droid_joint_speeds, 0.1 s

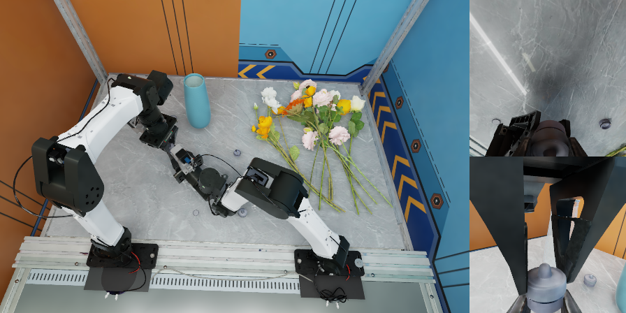R joints 64 134 62 80 18 -9, 296 182 121, 69 71 14, 70 -70 12, 25. L joints -17 97 88 -77 8 -83, 298 190 149, 1 -14 -99, 91 -40 7, 29. Camera -139 -12 837, 51 0 -86, 3 -100 2

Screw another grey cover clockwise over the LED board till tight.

[0.00, 0.00, 0.00, 0.00, 0.00, 0.00, 1.00, 0.00, 0.00, 0.00, 0.00, 0.00, 0.00, 0.74]
